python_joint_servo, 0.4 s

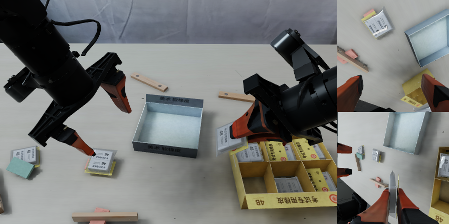R joints 7 88 -47 58 55 -31, 275 -111 153, 16 70 -70, 7 -72 -69, 9. L joints -14 98 -72 -26 63 -64, 295 95 139, 1 -38 -93, 81 -54 23, 82. Camera -11 -12 476, 71 2 -71, 2 -100 -1
right.servo_j([0.120, 1.529, -0.828, 1.013, 0.963, -0.536])
right.gripper.move(0.009)
left.servo_j([-0.246, 1.710, -1.251, -0.446, 1.093, -1.122])
left.gripper.move(0.082)

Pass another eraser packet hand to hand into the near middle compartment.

right.servo_j([-0.046, 1.547, -0.838, 0.894, 1.092, -0.612])
right.gripper.move(0.000)
left.servo_j([-0.255, 1.756, -1.276, -0.302, 1.127, -0.974])
